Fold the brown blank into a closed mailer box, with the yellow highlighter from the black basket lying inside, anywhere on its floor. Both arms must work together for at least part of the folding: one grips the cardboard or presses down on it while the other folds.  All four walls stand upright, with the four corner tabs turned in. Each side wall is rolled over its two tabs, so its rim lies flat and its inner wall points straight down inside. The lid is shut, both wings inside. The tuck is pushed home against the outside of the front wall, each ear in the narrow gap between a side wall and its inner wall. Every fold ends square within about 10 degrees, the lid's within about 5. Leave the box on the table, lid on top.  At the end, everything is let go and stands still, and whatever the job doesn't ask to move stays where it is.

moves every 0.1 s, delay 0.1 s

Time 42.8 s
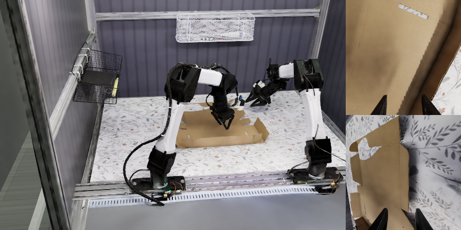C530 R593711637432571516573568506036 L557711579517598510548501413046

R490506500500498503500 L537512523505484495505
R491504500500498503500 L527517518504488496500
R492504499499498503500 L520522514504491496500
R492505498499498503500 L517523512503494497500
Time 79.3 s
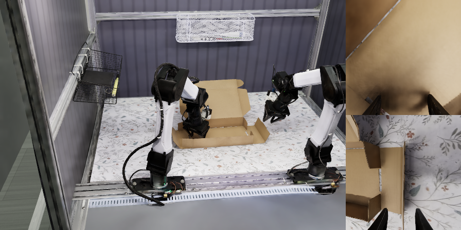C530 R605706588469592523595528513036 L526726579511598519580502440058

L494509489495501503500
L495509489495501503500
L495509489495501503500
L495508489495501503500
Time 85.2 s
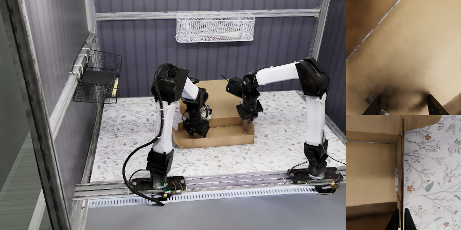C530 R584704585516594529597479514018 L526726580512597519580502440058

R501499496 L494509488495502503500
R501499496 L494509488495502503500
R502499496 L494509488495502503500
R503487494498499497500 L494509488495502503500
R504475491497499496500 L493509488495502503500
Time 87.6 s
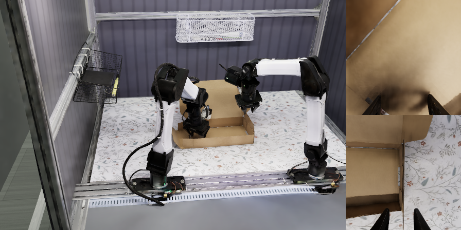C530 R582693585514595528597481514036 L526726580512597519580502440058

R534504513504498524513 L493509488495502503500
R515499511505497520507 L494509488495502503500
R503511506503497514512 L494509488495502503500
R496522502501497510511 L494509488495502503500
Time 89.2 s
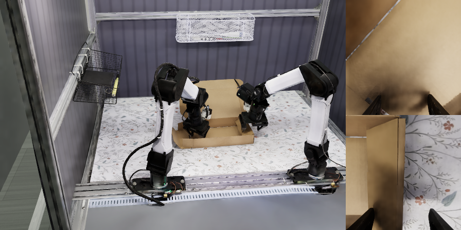C530 R586716585497596528599499515071 L526726580512597519580502440058

R511512503 L494509488495502503500
R512512501 L494509488495502503500
R511509500 L493509488495502503500
R509506501 L494509488495502503500
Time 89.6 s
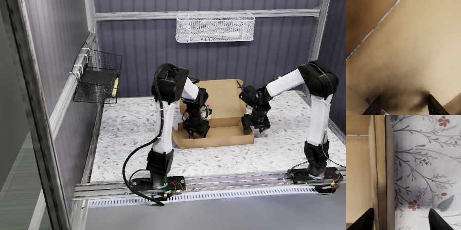C530 R589719586498596528599498514071 L526726580512597519580502440058

R509505501500499502500 L494509488495502503500
R508504500 L494509488495502503500
R508503499 L493509488495502503500
R509502499 L494509488495502503500
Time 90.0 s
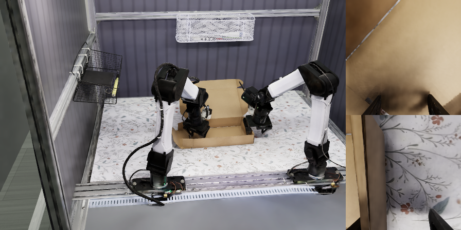C530 R592721586499596528599497513071 L526726580512597519580502440058

R507501499500499503500 L494508488495502503500
R503499499501499503500 L494509488495502503500
R501498499501499503500 L494509488495502503500
R502498499501499503500 L493509488495502503500
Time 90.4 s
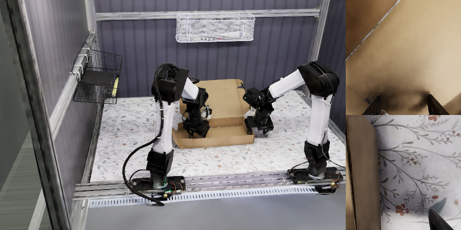C530 R594722586499596527599497513071 L526726580512597519580502440058

R501497499501499503500 L494509488495502503500
R501498499501499503500 L494509488495502503500
R501498499 L494509488495502503500
R501498500 L494508488495502503500
L494509488495502503500
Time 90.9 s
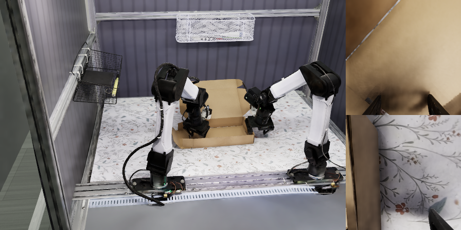C530 R594722586497596528599499514071 L526726580512597519580502440058

L494509488495502503500
L494509488495502503500
L493509488495502503500
L494508488495502503500
L494509488495502503500
L493509488495502503500
L494509488495502503500
L494509488495502503500
L494508488495502503500
L494509488495502503500
L493509488495502503500
L494509488495502503500
L493509488495502503500
L493509488495502503500
L494509488495502503500
L494509488495502503500
L493509488495502503500
L494509488495502503500
L494509488495502503500
L493509488495502503500
L494509488495502503500
L494509488495502503500
L494509488495502503500
R498499493498500498500 L494509488495502503500
R496498487495500496500 L494509488495502503500
R492483490496499497500 L495505491496501502500
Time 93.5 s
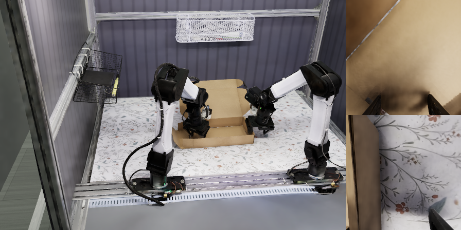C530 R594721586496596528599500514071 L526726580512597519580502440058

R490468495498498498500 L497502494497500501500
R487459501501498501500 L498500496498500501500
R477461504502493502500 L498494496
R468470502500488502500 L498489496
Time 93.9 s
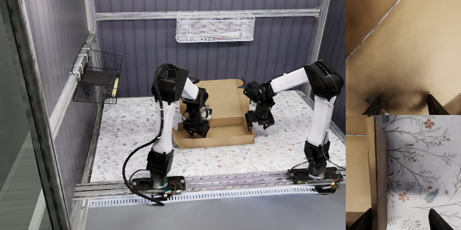C530 R592713586498596527599498515071 L526726580512597519580502440058

R458485500498481501491 L496485491496500502500
R452498499496476500491 L494482486494501503500
R454509499495477500490 L497468493496500501495
R458512500495480500494 L501454502500500498495
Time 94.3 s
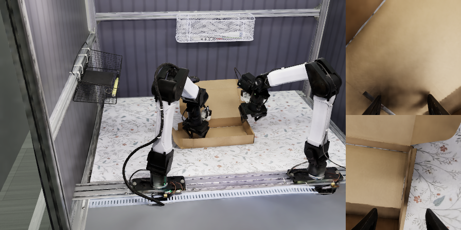C530 R582706588493595529596498529061 L525726577509599514580501440057

R461509502497483502500 L506441512504499496494
R466505503499487503500 L506444513506499495494
R471516501499490503500 L501444513506495491494
R474528500498493503500 L496446512505491488494
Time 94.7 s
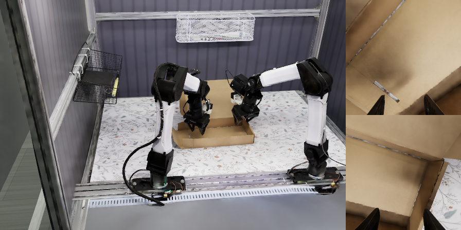C530 R575708589490596526591498542057 L526717579509599513580501440048

R480540497497494502500 L489452512504485485494
R486547493496495501500 L484458513504482483494
R491543489495496500500 L482464510503480482494
R491534490495496500500 L482468509502480482494
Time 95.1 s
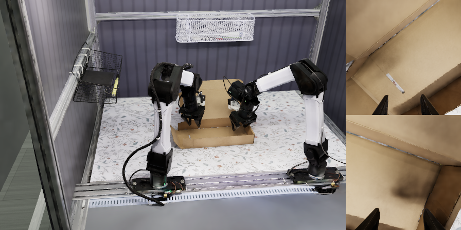C530 R573717589491596525590497544057 L521710582516598515588493453039

R491526490495497500500 L483471507502480482494
R493523488494497500500 L484471508502480481494
R493519488494497500500 L484470510504480481494
R493517488495497500500 L484469513505480481494
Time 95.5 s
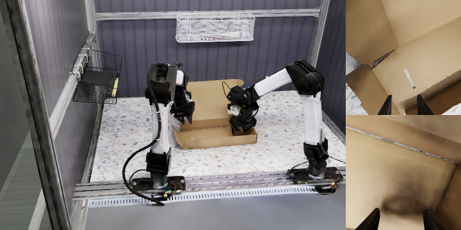C530 R573722589491597523590497544057 L514709583523596515594481472031

R492515490495497500500 L485471514505480482494
R492514490495497500500 L486473515504480482494
R492514490495497500500 L490477519503482484494
R492513490496497500500 L493480522502483485494
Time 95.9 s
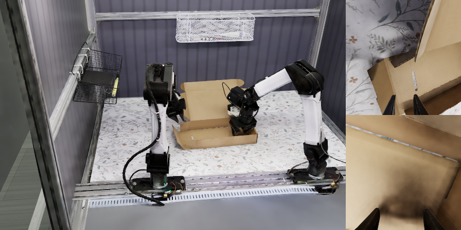C530 R573723588492597523589497545057 L506707587533593519594467498021

R493512491496497500500 L497485527500485486494
R494511492496497500500 L499488533499485486494
R496511492496498500500 L499487536501486487494
R496511492496498500500 L500484533502487488495
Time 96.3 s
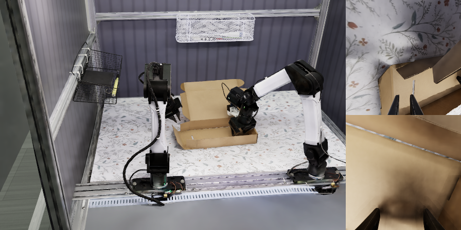C530 R573723588491597523589497545057 L504710592539591518589459517012

R496511492496498500500 L500482529503489489495
R496511492496498500500 L501479523505493492495
R496511492496498500500 L501479521505495493495
R496511492496498500500 L500479519506496494500
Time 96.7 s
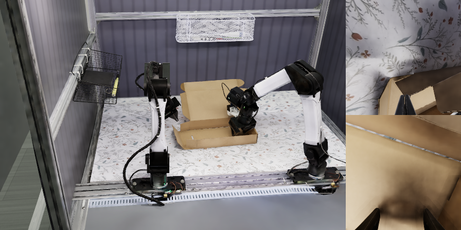C530 R573723588491597523589497545057 L504713597542589518584454528001

R496511492496498500500 L499480520506496494500
R496511492496498500500 L499481519505496495500
R496511492496498500500 L499481520505496495500
R496511492496498500500 L499480521506497495507
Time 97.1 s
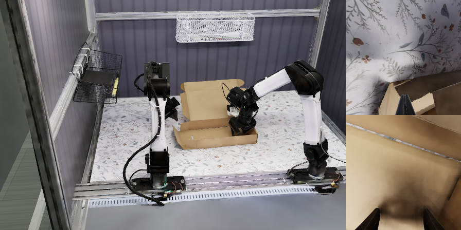C530 R573723588491597523589497545057 L503714600543588518582453533000

R496511492496498500500 L499479517506498495500
R496511492496498500500 L499478515507499496500
R496511492496498500500 L500477513507499496500
R496511492496498500500 L501476512507500497500
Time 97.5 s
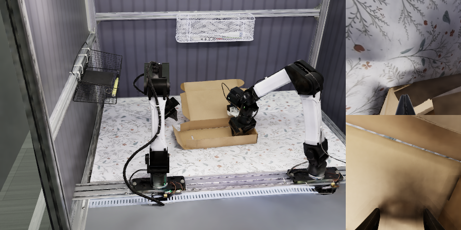C530 R573723588491597523589497545057 L503715601544588518580452536000

R496511492496498500500 L501476512507500497500
R496511492496498500500 L501476512507500497500
R496511492496498500500 L500480509506500497500
R496511492496498500500 L500485504504500498500
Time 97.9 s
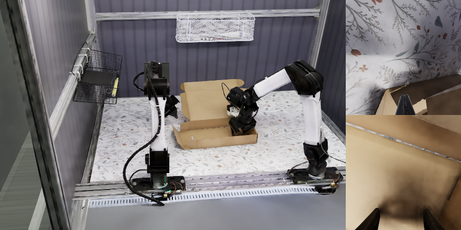C530 R573723588491597523589497545057 L503712604545587521579450535000

R496511492496498500500 L500489502503500499500
R496511492496498500500 L501489501503501500500
R496511492496498500500 L501491501
R496511492496498500500 L500494501
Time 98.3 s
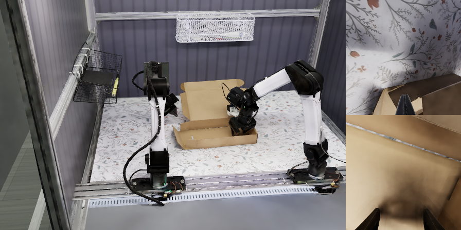C530 R573723588491597523589497545057 L503711604547586522579448534000

R496511492496498500500
R496511492496498500500
R496511492496498500500 L500502498
R496511492496498500500 L500502498
R496511492496498500500 L500502499
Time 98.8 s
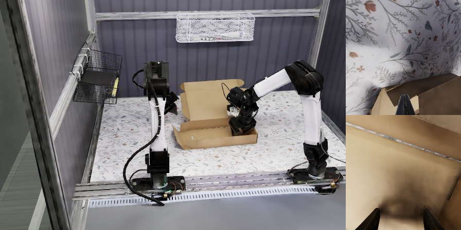C530 R573723588491597523589497545057 L503709605547585524579448533000

R496511492496498500500
R496511492496498500500
R496511492496498500500
R496511492496498500500 L504511504502498500490
R496511492496498500500 L507521508503496500500
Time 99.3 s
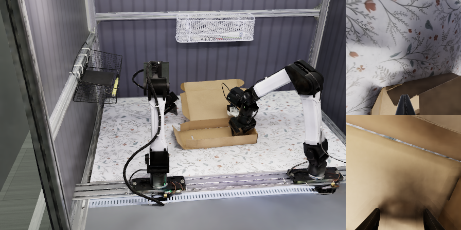C530 R573723588491597523589497545057 L503709605547585523579448532000

R496511492496498500500 L510532504502495500500
R496511492496498500500 L512539500500495500500
R496511492496498500500 L514532489499496501500
R496511492496498500500 L514524480499496501500
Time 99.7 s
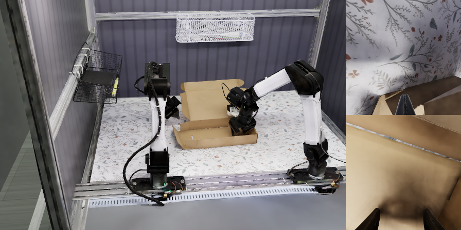C530 R573723588491597523589497545057 L506715604547584526578447533000

R496511492496498500500 L515515475499496501500
R496511492496498500500 L515504476501497501500
R496511492496498500500 L515497485503497501500
R496511492496498500500 L514499489503497501500
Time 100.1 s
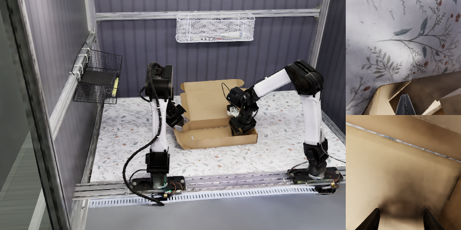C530 R573723588491597523589497545057 L512720595547585523578448535000

R496511492496498500500 L514505487500497501500
R496511492496498500500 L514508482498498502500
R496511492496498500500 L506501474498498502500
R496511492496498500500 L496494467499497502500
